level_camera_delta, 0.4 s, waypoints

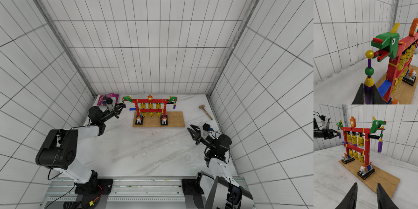R 203 609 323, -67 4 74, 74 1 67, 30. L -237 589 491, 71 1 70, 70 -1 -71, 14. Camera 794, -1 77 64, 100 1 0

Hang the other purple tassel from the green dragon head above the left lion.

R500500500500500500501 L508501500500500500486
